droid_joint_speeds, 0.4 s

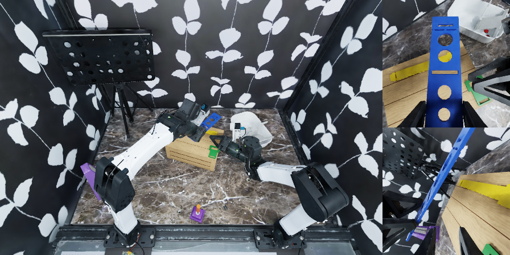R joints 26 92 38 48 -26 58, 368 -41 190, 61 78 -10, 33 -37 -87, 31. L joints -36 99 96 -46 2 4, 377 28 235, 49 -41 -77, -64 -77 0, 46. Camera -120 63 871, 63 0 -78, 1 -100 1

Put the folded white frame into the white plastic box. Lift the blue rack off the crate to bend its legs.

[0.00, 0.00, 0.00, 0.01, -0.01, 0.00, 0.65, 0.00, 0.00, 0.01, -0.01, 0.00, 0.00, 0.63]
